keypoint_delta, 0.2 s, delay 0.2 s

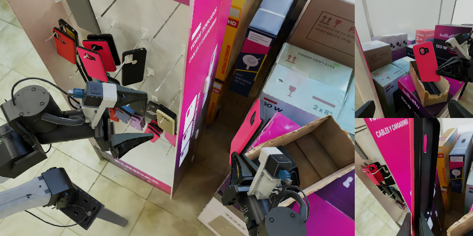R 127 534 168, -18 20 96, 95 30 11, 11. L -64 459 228, 98 5 17, 17 -1 -98, 88. Camera 809, 0 90 44, 100 0 0

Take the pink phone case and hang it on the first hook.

R487514495465474489456465498 L539495483490494478515493471
